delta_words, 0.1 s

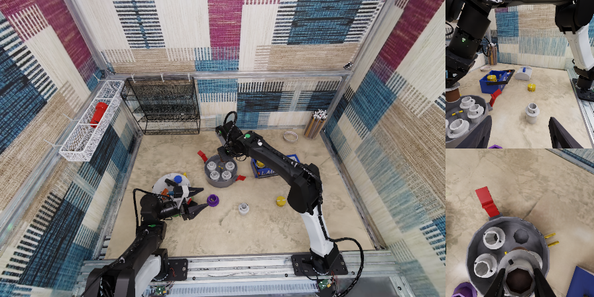R 0 723 557, -30 83 46, 84 1 54, 30. L -85 687 318, 94 0 34, 34 0 -94, 63. Camera 882, -1 78 63, 100 1 0

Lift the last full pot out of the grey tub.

R right 18 up 46 near 80 ccw 9 close 15 L right 24 up 22 away 4 cw 4 open 1
